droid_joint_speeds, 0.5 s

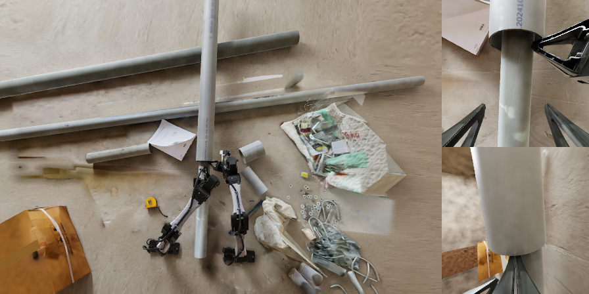R joints 11 141 118 -18 -51 48, 572 0 128, 31 86 -41, 0 -43 -90, 0. L joints -33 128 124 -66 -22 -33, 464 27 150, 47 15 -87, 11 -99 -11, 91. Camera 378 -85 1459, 23 2 -97, 10 -100 0

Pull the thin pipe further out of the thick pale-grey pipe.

[0.00, 0.00, 0.00, 0.00, 0.00, 0.00, 1.00, 0.06, 0.12, -0.08, 0.21, 0.02, 0.06, 0.00]
